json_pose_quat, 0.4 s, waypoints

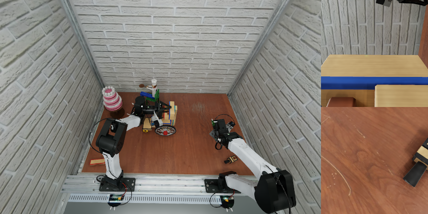R 278 -322 100, 50 -34 -80, -71 -69 -15, 53. L 372 9 235, -2 -100 2, 1 -2 -100, 63. Camera -115 67 889, 62 0 -79, 1 -100 1
{"right": {"position": [0.278, -0.322, 0.100], "rotation": [0.055, 0.864, -0.389, 0.314], "gripper": 0.053}, "left": {"position": [0.372, 0.009, 0.235], "rotation": [0.003, -0.009, -0.700, 0.714], "gripper": 0.063}}

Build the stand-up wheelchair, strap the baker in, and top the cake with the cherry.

{"right": {"position": [0.204, -0.354, 0.079], "rotation": [0.149, 0.830, -0.471, 0.259]}, "left": {"rotation": [0.002, -0.009, -0.701, 0.714], "gripper": 0.022}}
